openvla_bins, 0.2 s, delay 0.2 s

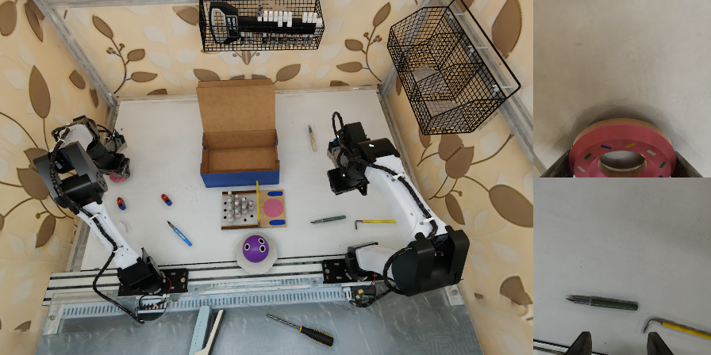R 219 26 831, -5 32 94, 95 -27 14, 40. L -539 -15 1007, 1 48 88, 99 10 -6, 70. Camera 889, -1 -48 -88

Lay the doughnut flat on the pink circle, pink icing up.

146 128 129 128 133 131 110 140 132 117 127 132 135 177
